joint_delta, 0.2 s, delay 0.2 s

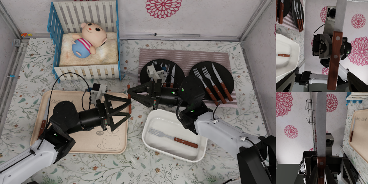R joints 25 94 49 44 -57 90, 312 1 252, 13 99 0, -1 0 -100, 13. L joints -30 76 31 41 42 -91, 261 18 234, 30 -95 -6, 7 -4 100, 91. Camera 5 0 858, 45 -3 -89, -1 -100 3

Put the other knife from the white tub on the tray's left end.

R501498497499504500487 L495501514522488502501
